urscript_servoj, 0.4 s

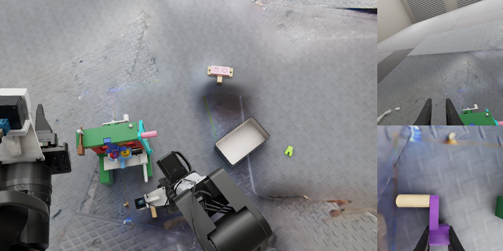R joints 18 116 41 -4 -22 -71, 264 -10 19, 4 42 -91, 100 0 5, 23. L joints -12 66 77 -22 -10 17, 380 115 525, 98 -2 -20, -9 -94 -32, 20. Camera 165 -64 875, 34 -10 -93, -29 -96 0
servoj([0.3121, 2.0287, 0.7130, -0.0724, -0.3910, -1.2392]) # right
rq_move(194) # right
servoj([-0.2137, 1.1599, 1.3378, -0.3822, -0.1772, 0.2907]) # left
rq_move(201) # left

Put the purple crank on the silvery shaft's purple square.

servoj([0.3136, 1.9884, 0.7243, -0.1368, -0.3865, -1.2417]) # right
rq_move(255) # right
rq_move(176) # left
